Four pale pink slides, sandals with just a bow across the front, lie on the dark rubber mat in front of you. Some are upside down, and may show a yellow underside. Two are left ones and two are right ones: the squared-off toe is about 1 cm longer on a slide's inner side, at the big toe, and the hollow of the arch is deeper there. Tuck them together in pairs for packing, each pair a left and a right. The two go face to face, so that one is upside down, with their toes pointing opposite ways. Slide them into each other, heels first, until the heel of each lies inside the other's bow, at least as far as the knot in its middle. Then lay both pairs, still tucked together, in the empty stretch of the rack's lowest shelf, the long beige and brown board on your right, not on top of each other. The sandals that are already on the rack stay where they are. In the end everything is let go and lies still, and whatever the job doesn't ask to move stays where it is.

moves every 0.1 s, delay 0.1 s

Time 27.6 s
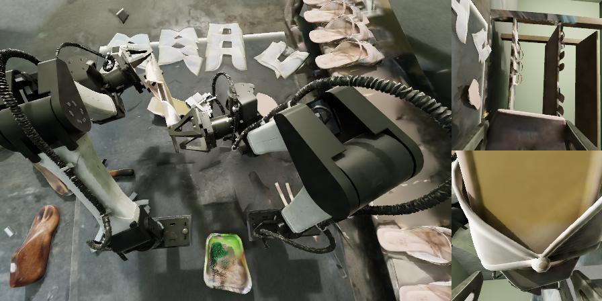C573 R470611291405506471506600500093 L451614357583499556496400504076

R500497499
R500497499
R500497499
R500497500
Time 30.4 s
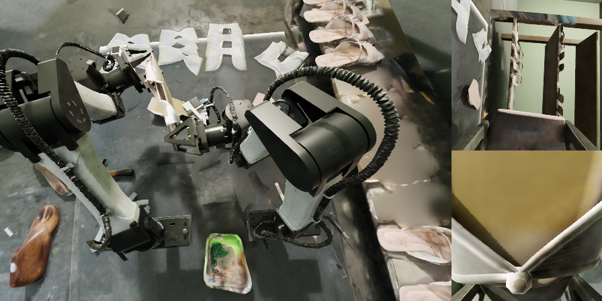C573 R465614290402502479501600508082 L451614357583499556495400505076

R500502501
R500502501
R501502501
R500502500
R500502500
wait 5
L500500499500501500519
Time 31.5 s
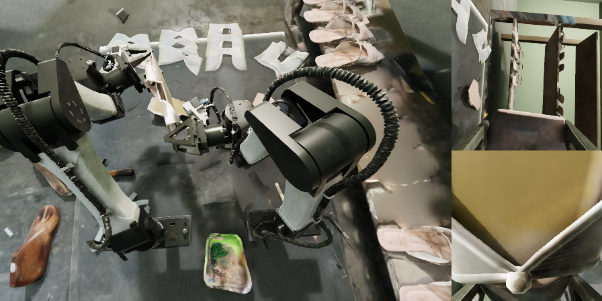C573 R465614290402503480501600508082 L451614357582499557495400504076

L500500499500501500519
L500500499500501500516
R500495498504497502490
R499487497510496505490
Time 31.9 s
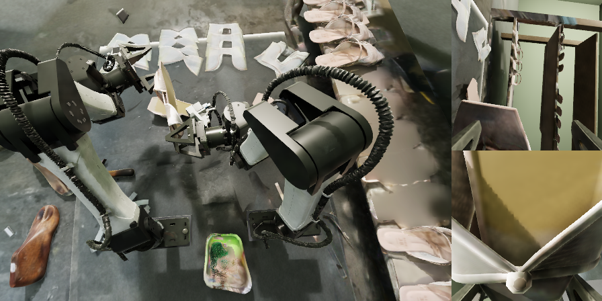C573 R466618291402506483507600495082 L451614357583499556494400507094

R499485497511495506490
R499486498511496506490 L493503499
R499486498511496505490 L486505498
R499487498510496505490 L481505503
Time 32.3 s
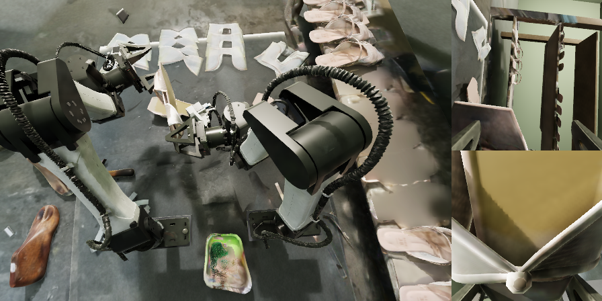C573 R466618291402506483506600497082 L451614357583499555495400506094

R499490498507497504490 L478508508
R499491500505498503490 L478511513
R500494500503499502490 L478518516496499498500
R505492506503503500490 L482524512493499497500
